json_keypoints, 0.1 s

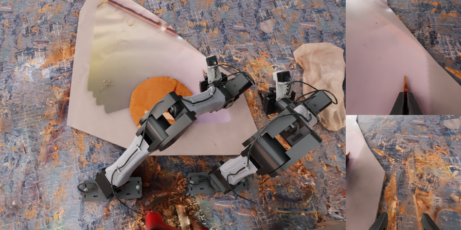R 299 -385 65, 79 23 -57, 22 -97 -9, 42. L 400 -185 17, 80 20 -57, 24 -97 -2, 5. Camera -46 -31 913, 31 -1 -95, -7 -100 -1
{"right": {"points": [204.6, -413.4, 133.6, 292.1, -355.3, 67.9, 305.8, -415.2, 62.1]}, "left": {"points": [304.8, -209.4, 85.7, 403.3, -197.2, 17.1, 397.3, -172.6, 17.6]}}

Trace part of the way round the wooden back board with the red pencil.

{"right": {"points": [208.2, -420.2, 138.7, 298.9, -364.2, 75.5, 314.4, -424.1, 74.9]}, "left": {"points": [308.9, -209.7, 82.3, 411.6, -193.7, 21.6, 406.6, -174.3, 21.6]}}
